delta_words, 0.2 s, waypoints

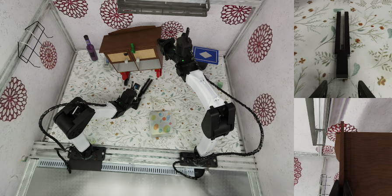R 71 585 625, -54 17 83, 26 96 -3, 6. L -50 892 468, 39 64 66, 86 0 -50, 44. Camera 935, 1 89 46, 100 -1 0

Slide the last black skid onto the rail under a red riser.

R right 0 close 6 L right 9 down 10 away 16 tipaway 0 open 1
